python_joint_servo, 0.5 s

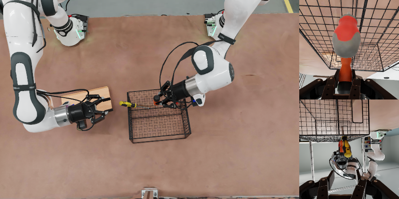R joints 24 41 -21 -94 92 78 48, 582 -163 260, -28 96 -7, -96 -28 3, 52. L joints -23 22 -12 -111 -70 145 -74, 547 58 213, 7 -75 -65, 99 12 -3, 32. Camera 858 30 1040, -36 -1 -93, 1 100 -2
right.servo_j([0.428, 0.715, -0.366, -1.639, 1.605, 1.355, 0.835])
right.gripper.move(0.052)
left.servo_j([-0.395, 0.384, -0.210, -1.942, -1.217, 2.528, -1.287])
left.gripper.move(0.032)

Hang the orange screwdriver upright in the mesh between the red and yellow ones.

left.servo_j([-0.393, 0.379, -0.217, -1.955, -1.220, 2.556, -1.281])
left.gripper.move(0.000)
